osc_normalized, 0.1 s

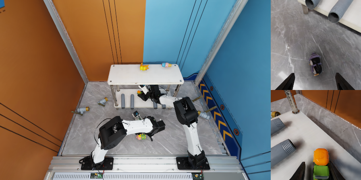R 520 17 81, 52 69 -50, 79 -62 -2, 43. L 240 48 78, 58 41 -71, 57 -82 -2, 72. Camera -124 53 893, 65 1 -76, 0 -100 -1

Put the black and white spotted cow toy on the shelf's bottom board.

[-0.047, -0.029, 0.046, 0.006, -0.019, 0.006, 0.08, 0.009, 0.014, -0.029, 0.002, 0.003, -0.006, -0.51]
